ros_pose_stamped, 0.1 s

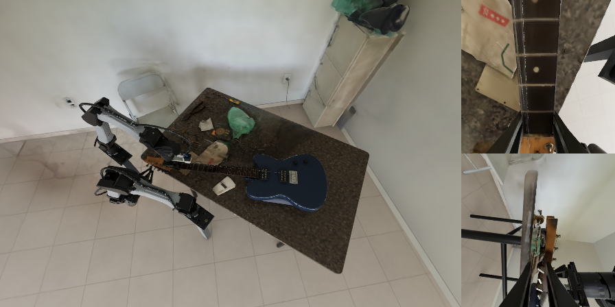R 31 27 17, 96 28 -7, 4 12 99, 22. L 138 -103 62, 15 -29 -95, -89 -45 0, 40. Camera -112 -614 988, 43 30 -85, 58 -82 1
right_pose: {position: {x: 0.0310, y: 0.0271, z: 0.0175}, orientation: {x: 0.408, y: 0.607, z: 0.522, w: 0.439}}
right_gripper: {position: 0.0223}
left_pose: {position: {x: 0.1379, y: -0.1029, z: 0.0623}, orientation: {x: 0.839, y: -0.518, z: 0.140, w: 0.086}}
left_gripper: {position: 0.0403}

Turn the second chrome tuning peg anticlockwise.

right_pose: {position: {x: 0.0359, y: 0.0390, z: 0.0204}, orientation: {x: 0.524, y: 0.512, z: 0.595, w: 0.330}}
right_gripper: {position: 0.0228}
left_pose: {position: {x: 0.1380, y: -0.1029, z: 0.0621}, orientation: {x: 0.839, y: -0.518, z: 0.141, w: 0.086}}
left_gripper: {position: 0.0304}
